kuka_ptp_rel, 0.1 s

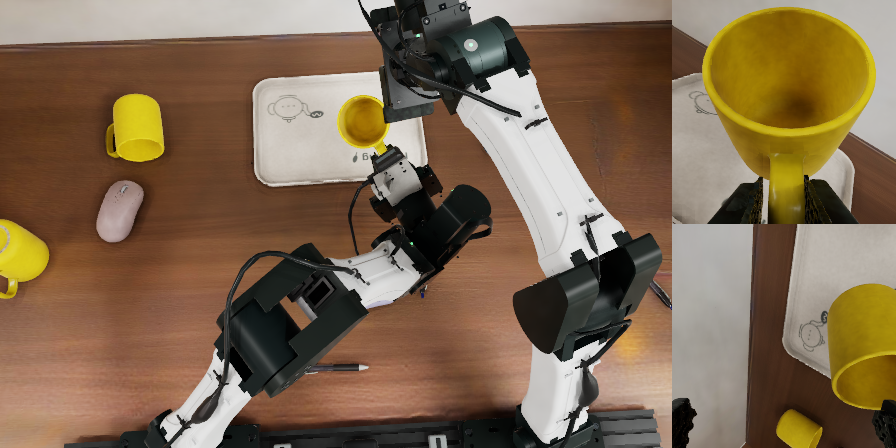R joints 22 117 123 -58 0 99, 488 -51 274, 56 23 -79, -79 -14 -60, 87. L joints -54 130 77 23 -72 -48, 424 -53 134, 93 35 -14, 38 -86 35, 16. Camera 24 31 907, 35 -1 -94, -3 -100 -1

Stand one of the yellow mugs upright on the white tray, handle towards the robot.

R: PTP_REL {A1 -1.62, A2 2.89, A3 5.13, A4 -3.30, A5 -0.53, A6 -3.15}
R: GRIP(86.8)
L: PTP_REL {A1 0.50, A2 -0.92, A3 -2.17, A4 1.40, A5 1.18, A6 1.28}
L: GRIP(0.0)
